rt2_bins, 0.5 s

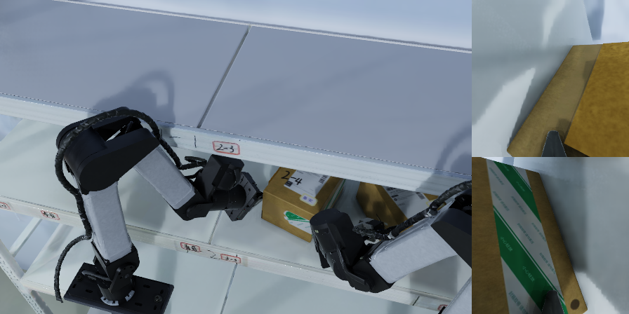R 248 -76 47, 79 27 -55, -44 -37 -82, 0. L 299 76 54, 65 -52 -56, 35 -45 82, 0. Camera -338 -34 828, 68 19 -71, 26 -97 0

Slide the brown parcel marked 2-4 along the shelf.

0 96 126 126 131 129 147 255 81 140 127 126 138 129 255
